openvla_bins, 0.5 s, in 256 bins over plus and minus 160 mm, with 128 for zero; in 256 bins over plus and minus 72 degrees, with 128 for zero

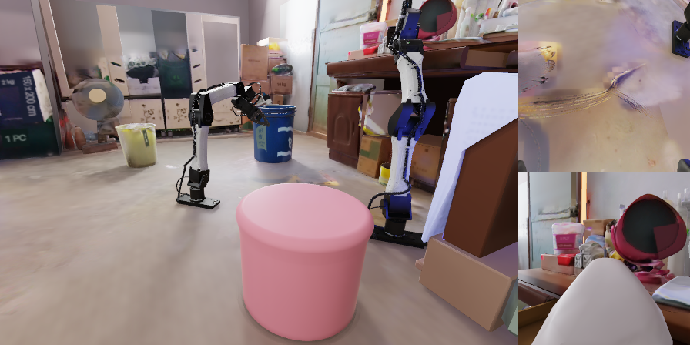R 566 -553 1010, 42 -61 68, 89 13 -43, 56. L 38 -240 1264, 78 63 -6, -15 10 -98, 93. Camera 512, 0 -95 -32

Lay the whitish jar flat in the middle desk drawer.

128 128 128 128 128 128 40 128 128 128 128 128 128 253
